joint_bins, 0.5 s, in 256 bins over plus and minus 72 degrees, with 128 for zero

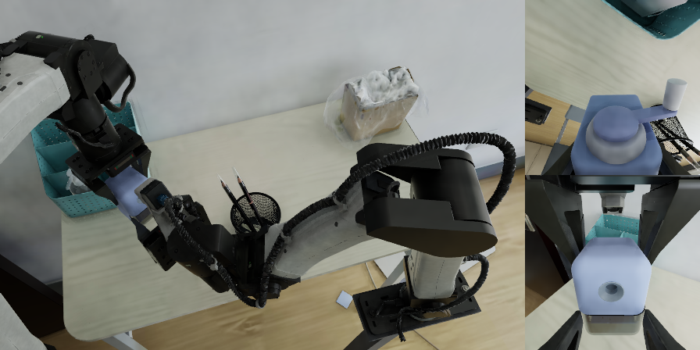R joints 75 105 46 40 39 12, 218 110 144, 79 56 -24, 57 -82 -1, 55. L joints -28 104 96 -88 11 -62, 259 139 170, -19 -11 -98, 58 -82 -2, 57. Camera -122 2 740, 52 -13 -84, -23 -97 0

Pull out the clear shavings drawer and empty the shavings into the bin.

128 128 128 128 128 128 119 128 129 129 128 127 129 123
